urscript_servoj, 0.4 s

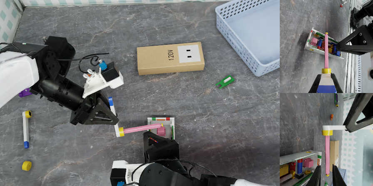R joints 78 91 39 16 40 -53, 190 48 115, 76 45 -46, 48 7 87, 19. L joints -10 94 64 -67 48 60, 235 137 143, -19 -73 -65, -85 -21 48, 16. Camera -1 5 713, 47 11 -88, 6 -99 -9
servoj([1.3610, 1.5922, 0.6791, 0.2744, 0.7005, -0.9258]) # right
rq_move(201) # right
servoj([-0.1763, 1.6359, 1.1161, -1.1663, 0.8462, 1.0417]) # left
rq_move(211) # left

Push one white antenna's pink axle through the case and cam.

servoj([1.3626, 1.5756, 0.6759, 0.2610, 0.7004, -0.9258]) # right
rq_move(229) # left
